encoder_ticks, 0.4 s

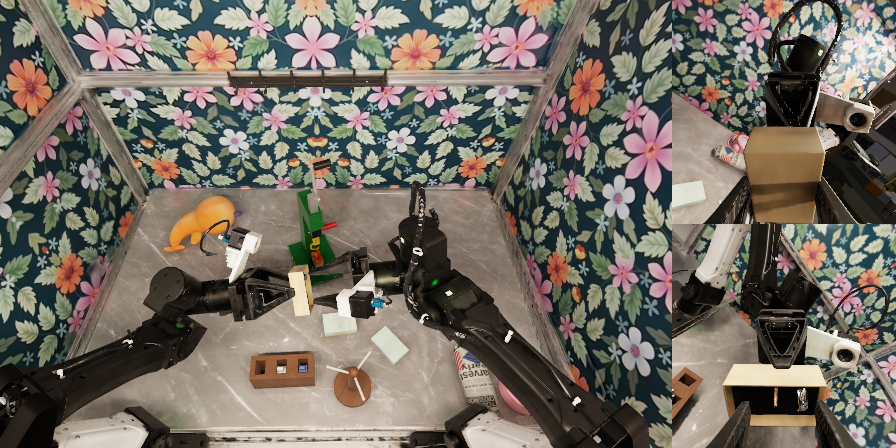R joints 29 64 54 -7 -62 -65, 194 -29 336, -3 99 -15, 65 13 75, 45. L joints -31 71 31 59 57 -58, 200 20 320, 1 -99 16, -75 10 66, 46. Camera -125 -60 885, 64 0 -77, -1 -100 -1
2381,2780,2658,1974,1344,1311,45,1699,2861,2395,2719,2702,1391,46

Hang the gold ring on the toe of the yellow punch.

2387,2773,2637,1986,1366,1322,27,1699,2861,2395,2719,2702,1391,43
